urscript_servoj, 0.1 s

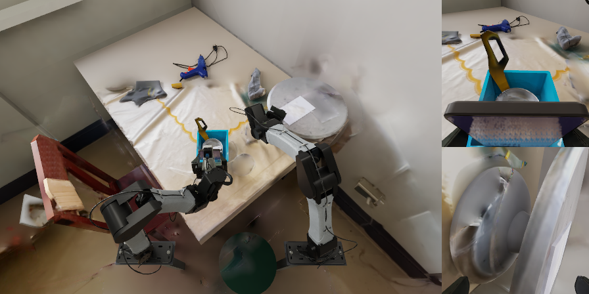R joints 26 121 91 -26 52 -43, 508 -214 141, 65 -56 -51, 41 -31 86, 92. L joints -54 98 39 35 -53 -21, 341 73 137, 97 3 -25, 4 -100 1, 85. Camera -100 7 960, 50 2 -86, 0 -100 -3
servoj([0.4468, 2.1138, 1.5946, -0.4554, 0.8993, -0.7419]) # right
rq_move(1) # right
servoj([-0.9360, 1.7180, 0.6734, 0.6089, -0.9210, -0.3721]) # left
rq_move(20) # left

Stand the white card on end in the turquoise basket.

servoj([-0.9344, 1.7290, 0.6718, 0.6150, -0.9116, -0.3666]) # left
rq_move(62) # left
